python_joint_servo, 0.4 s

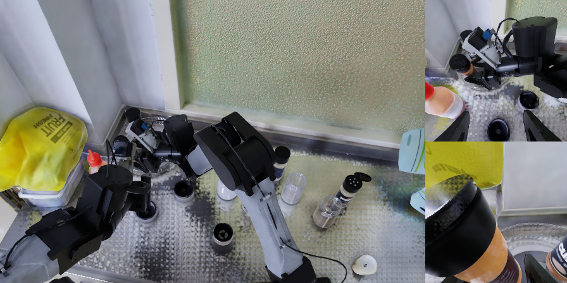R joints 30 131 65 44 -40 -11, 410 132 48, 30 91 -29, 94 -33 -6, 58. L joints -43 48 30 -17 -24 -16, 253 90 172, 83 -20 -52, -24 -97 0, 62. Camera -139 -46 805, 60 -6 -80, -10 -100 0
right.servo_j([0.528, 2.294, 1.136, 0.771, -0.691, -0.193])
right.gripper.move(0.058)
left.servo_j([-0.745, 0.836, 0.519, -0.296, -0.425, -0.279])
left.gripper.move(0.062)

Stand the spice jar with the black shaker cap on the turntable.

right.servo_j([0.459, 2.124, 1.001, 0.753, -0.724, -0.231])
right.gripper.move(0.059)
